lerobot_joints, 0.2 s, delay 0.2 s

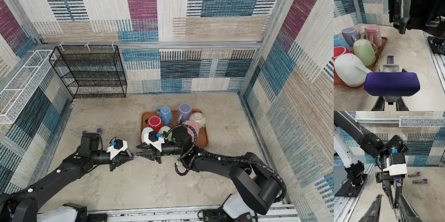R joints 41 85 40 39 -49 -5, 217 52 226, 0 100 -7, 100 0 -1, 28. L joints -14 68 31 -7 54 38, 233 103 140, 19 -89 -41, -97 -22 3, 16. Camera -123 -58 883, 64 -1 -77, -3 -100 -2
{"right_j1.pos": 41.1, "right_j2.pos": 85.4, "right_j3.pos": 39.7, "right_j4.pos": 38.9, "right_j5.pos": -48.6, "right_j6.pos": -5.1, "right_grip.pos": 30, "left_j1.pos": -14.5, "left_j2.pos": 68.3, "left_j3.pos": 30.7, "left_j4.pos": -7.3, "left_j5.pos": 54.3, "left_j6.pos": 37.5, "left_grip.pos": 17}

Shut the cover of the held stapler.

{"right_j1.pos": 41.5, "right_j2.pos": 86.7, "right_j3.pos": 41.2, "right_j4.pos": 38.8, "right_j5.pos": -48.8, "right_j6.pos": -5.7, "right_grip.pos": 30, "left_j1.pos": -16.7, "left_j2.pos": 69.6, "left_j3.pos": 34.8, "left_j4.pos": -13.8, "left_j5.pos": 58.5, "left_j6.pos": 43.3, "left_grip.pos": 0}
